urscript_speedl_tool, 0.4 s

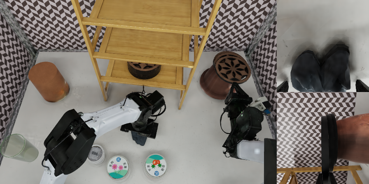R 356 653 407, 14 2 99, 0 100 -2, 9. L -5 813 284, 0 100 -1, 97 0 -24, 94. Camera 830, -1 86 51, 100 1 0

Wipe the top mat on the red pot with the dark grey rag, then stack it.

speedl(in_tool([0.001, 0.003, 0.009, 0.00, 0.00, 0.00]), a=5) # right
rq_move(255) # right
speedl(in_tool([0.000, 0.000, 0.000, 0.00, 0.00, 0.00]), a=5) # left
rq_move(1) # left
